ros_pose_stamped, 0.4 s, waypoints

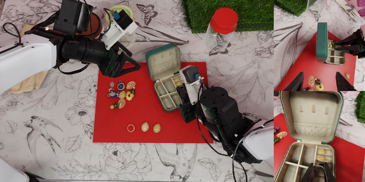R 288 -81 42, 75 44 -49, 50 -86 0, 20. L 340 58 116, 12 -77 -62, -83 -42 36, 56. Camera -1 4 720, 39 6 -92, 2 -100 -6
right_pose: {position: {x: 0.2883, y: -0.0808, z: 0.0422}, orientation: {x: -0.834, y: -0.227, z: -0.486, w: 0.129}}
right_gripper: {position: 0.0195}
left_pose: {position: {x: 0.3398, y: 0.0577, z: 0.1157}, orientation: {x: 0.803, y: -0.407, z: 0.256, w: 0.353}}
left_gripper: {position: 0.0562}

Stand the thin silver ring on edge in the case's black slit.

right_pose: {position: {x: 0.2953, y: -0.0808, z: 0.0500}, orientation: {x: -0.824, y: -0.221, z: -0.503, w: 0.135}}
right_gripper: {position: 0.0175}
left_pose: {position: {x: 0.3392, y: 0.0525, z: 0.1173}, orientation: {x: 0.798, y: -0.408, z: 0.249, w: 0.367}}
left_gripper: {position: 0.0557}
